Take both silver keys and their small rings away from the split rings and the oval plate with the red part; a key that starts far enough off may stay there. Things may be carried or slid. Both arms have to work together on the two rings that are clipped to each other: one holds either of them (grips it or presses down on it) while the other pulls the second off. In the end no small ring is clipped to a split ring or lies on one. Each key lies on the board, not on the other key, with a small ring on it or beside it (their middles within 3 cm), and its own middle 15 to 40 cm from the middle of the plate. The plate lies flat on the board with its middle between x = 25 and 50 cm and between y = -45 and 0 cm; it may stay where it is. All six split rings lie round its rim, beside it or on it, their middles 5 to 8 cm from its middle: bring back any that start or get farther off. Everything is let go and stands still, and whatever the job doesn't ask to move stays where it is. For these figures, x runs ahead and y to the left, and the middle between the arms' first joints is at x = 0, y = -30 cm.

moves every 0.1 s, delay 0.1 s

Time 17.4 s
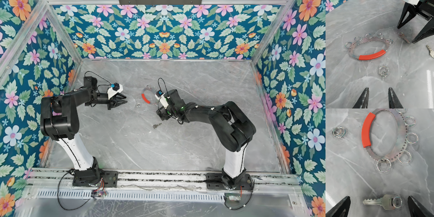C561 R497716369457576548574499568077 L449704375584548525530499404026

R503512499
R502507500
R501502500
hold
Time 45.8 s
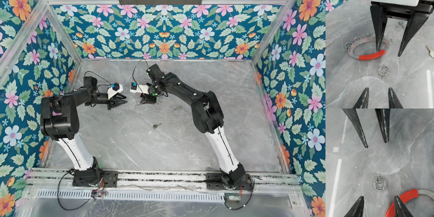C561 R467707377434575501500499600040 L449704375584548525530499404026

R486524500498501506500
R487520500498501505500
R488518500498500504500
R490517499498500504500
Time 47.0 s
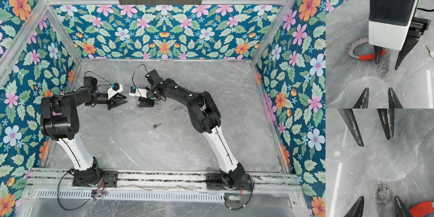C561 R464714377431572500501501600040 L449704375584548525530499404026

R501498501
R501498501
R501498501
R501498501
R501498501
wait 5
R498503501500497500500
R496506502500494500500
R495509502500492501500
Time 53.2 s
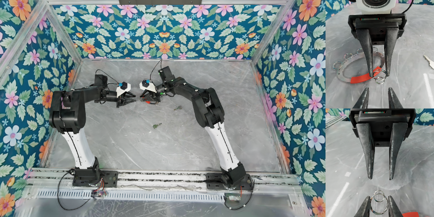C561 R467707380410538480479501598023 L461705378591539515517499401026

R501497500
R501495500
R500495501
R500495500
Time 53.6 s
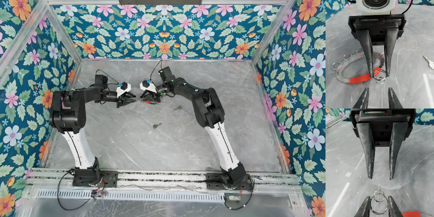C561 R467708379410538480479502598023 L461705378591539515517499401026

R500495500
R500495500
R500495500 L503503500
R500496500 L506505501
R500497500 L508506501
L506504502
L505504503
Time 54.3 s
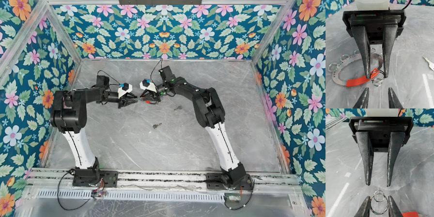C561 R467706379410538480479501598023 L464706377591538514515498401026

L504504504
L505506504
L505507504
L503505504
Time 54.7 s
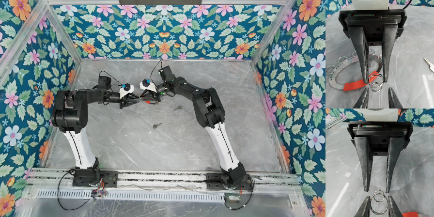C561 R467706379410538480479501598023 L465707377592538514515498401026

L500504504
L499503504
L499503503
L499503502
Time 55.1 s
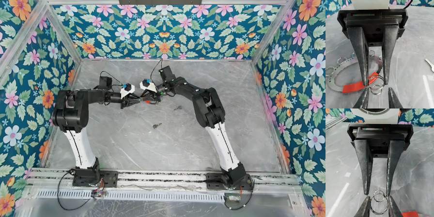C561 R467706380410538480479501598023 L466707377592537514515499401026

L498503502
L498503503
L498503503
L498502502
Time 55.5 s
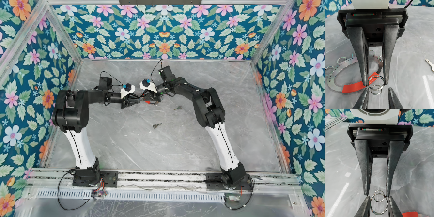C561 R467706380410538480479501598023 L466708377592538514516499401026

L499501502
hold
hold
hold
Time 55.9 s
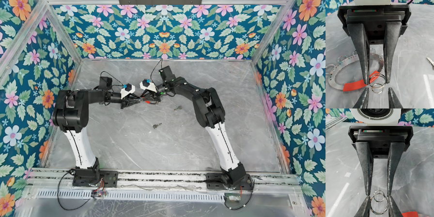C561 R467706380410538480479501598023 L466708378591539515516499401026

hold
L500496501
L500494502
L500494502
L500494502
L500494502
L500494502
L500494502
L500494502
L500494502
L500495501
L500496500
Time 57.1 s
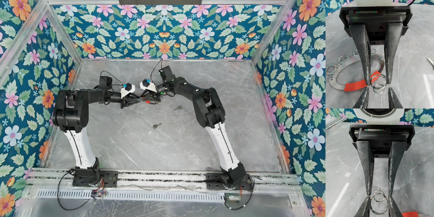C561 R467706380410538480479501598023 L466708378591539515517499401026

L500497500
L500497500
L500497501
L500497501
L500497501
L500497501
L500497500
L500497500
L500498500
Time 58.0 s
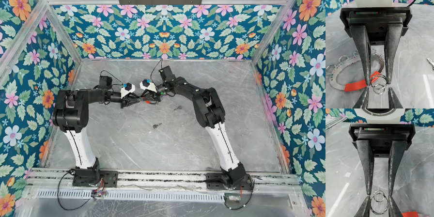C561 R467706380410538480479501598023 L466708378591539515517499401026

hold
hold
hold
L500501500499500499483
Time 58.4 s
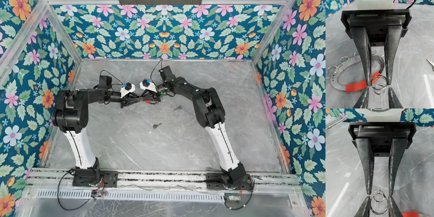C561 R467706379410538480479501598023 L466707378591539515517499401026

L500501500499500499483
L500501500499500499491
L500501500500500500495
L500501500500500500495
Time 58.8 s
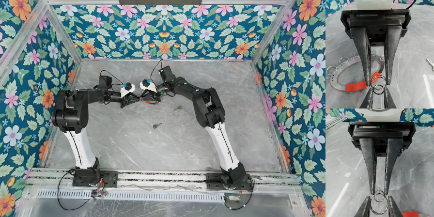C561 R467706380410538480479501598023 L466707378591539515517499401014

L500501500500500500495
L496499500500500500505
L493497499
L490496498
L489495497
L487494497
R501501502 L486493498
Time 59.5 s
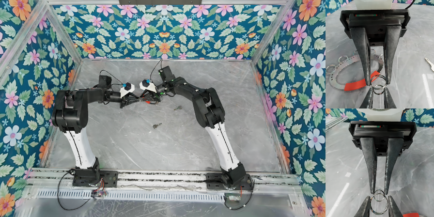C561 R467706379410538480478501598023 L465707378591539514516498401014

R501501502 L485492499
R502501503 L484492500
L489493498
L495494497
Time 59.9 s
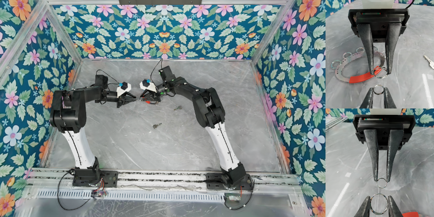C561 R467706379410538480479501598023 L461706378591539515517498402014

L498495496
L499495497
L499495498
L498495498
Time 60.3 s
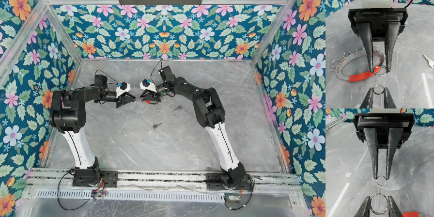C561 R467706379410538480479501598023 L460706378591540514517498401014

L498495498
L499496499
L500498500
hold
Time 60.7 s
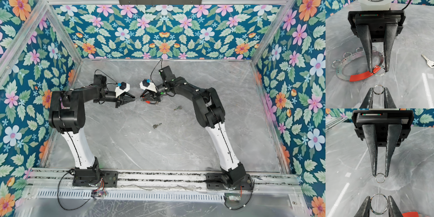C561 R467706379410538480479501598023 L460705377591539514516498401014

hold
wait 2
R499502500501502496500 L511497490499500502500
R499504500501505491500 L521493480499500505500
R499503500501504491500 L520494480499500505500
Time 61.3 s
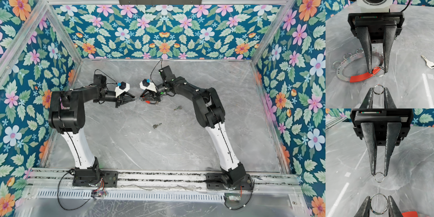C561 R468707380410540482480501598023 L461702375591539514516499401014

R500503500502505490500 L526501478499499506500
R498501499503506489500 L526510478498498507500
R497502498503506488500 L526516476496497507500
R496501497503506487500 L528516478498496507500
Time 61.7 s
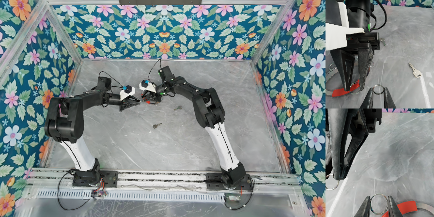C561 R468711381414549486486503599023 L469700367591541511513499401014

R497500498503507487500 L527518480500495507500
R497497501504507488500 L525520482500495507500
R498498502504507488500 L526522484500495507500
R498496502504507488500 L524522487501494507500
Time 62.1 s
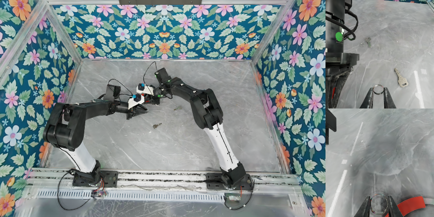C561 R468716380422561491492504600023 L479704356589545508511496401014

R498496502504507489500 L521522488502494507500
R498497500503505491500 L516517493503494506500
R499497500502504494500 L510516500504494504500
R499496500502503496500 L505517504504494503500
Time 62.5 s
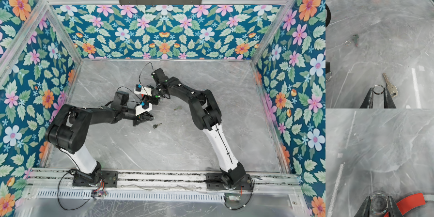C561 R468717381427568496497502600023 L485709350587549508511495401014

R499497500501502497500 L503519504503494503500
R498497499 L502521503502495503500
R497496499 L502523501500496503500
R496498498 L502523501500496503500
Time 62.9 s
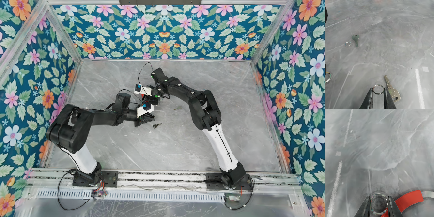C561 R468718381429571498499502600023 L487711350587549511513498401014

R496500497501501499500 L502522500500496503500
R496501497 L502522499501496503500
R496501497 L501520500501496503500
R496501497 L500518501500496503500
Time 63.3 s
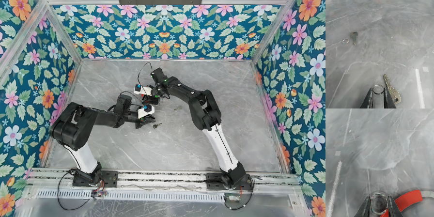C561 R468718382430571498499502600023 L488714350587549511514498401014

R497500497 L500514502500497503500
R497500497 L499513501500497503500
R497500497 L499513501500497503500
R498500498 L499513501500497503500
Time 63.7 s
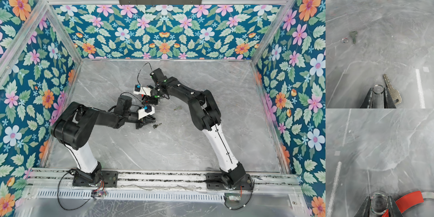C561 R468718381430571499500501600023 L488715350587549512514499401014

L499512500500497503500
R500498501 L499508500500498502500
R501498501 L500503501
R501498500
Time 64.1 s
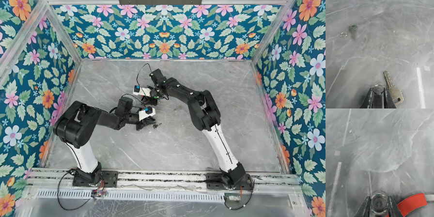C561 R467719381430571499499501600023 L488718350585551513516499401014

R501498500
R501497501
R500496501
R500495501
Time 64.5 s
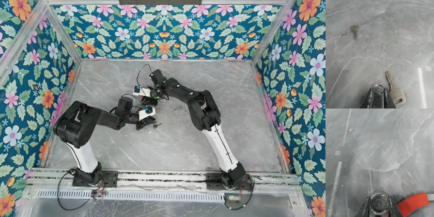C561 R467719380430572499499502600023 L488718350585551514517499401014

R500496501500500500514 L500501499499500500514
R500496501 L500501499499500500510
R500496501 L500500499500500500506
R500496501500500500491
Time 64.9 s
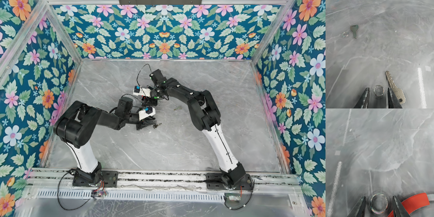C561 R467719380430572499500502600036 L488718350585551514517499401024

R500496501500500500491
R499496501501500500495
R499496501
R499497501
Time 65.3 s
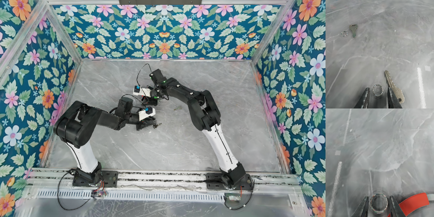C561 R467719380430572498500502600028 L488718350585551514517499401024

R500497501
R499492502 L501494502
R498487503 L502489503
R498482502500500500506 L502482503
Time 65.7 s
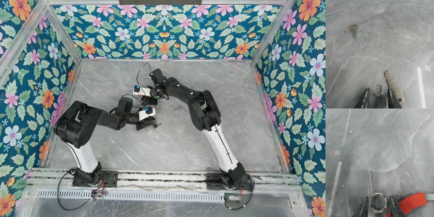C561 R467717381430572499500501600028 L488718350585551514517499401024

R499480501500500500506 L502475503
R512478494499502499500 L491466500501498501500
R523475490498505499500 L480463496500495501500
R537472486498507499500 L466462489499493502505
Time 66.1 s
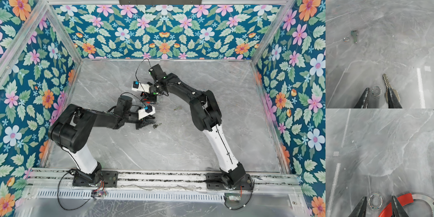C561 R468708380430571501500500600033 L487710349585550515517500401024

R545472486498508499500 L455467483497492503505
R540479492499508499500 L459477481495493504500
R530486496499507500500 L469482481494496504500
R515500497498504499500 L484493483494499503500
